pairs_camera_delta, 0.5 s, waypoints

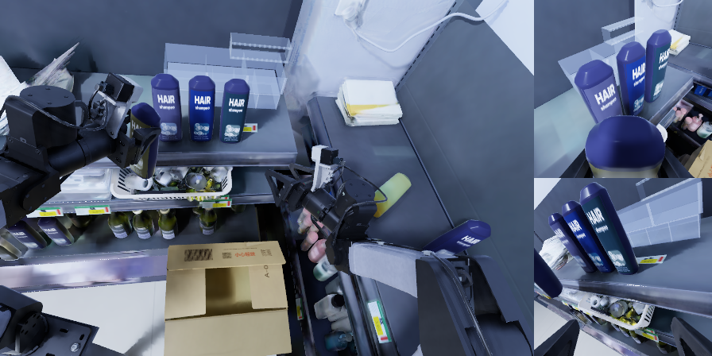R 36 -16 686, -66 -62 42, 64 -18 75, 86. L -233 -103 572, 43 -43 79, 80 60 -10, 55. Camera 698, 20 -54 -82

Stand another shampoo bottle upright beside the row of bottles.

R: position x=+74 y=+30 z=+43 rotation rx=-14.1 ry=+18.3 rz=+14.7 grip=+1 | L: position x=-49 y=-55 z=-25 rotation rx=+17.2 ry=-12.2 rz=-21.6 grip=-40
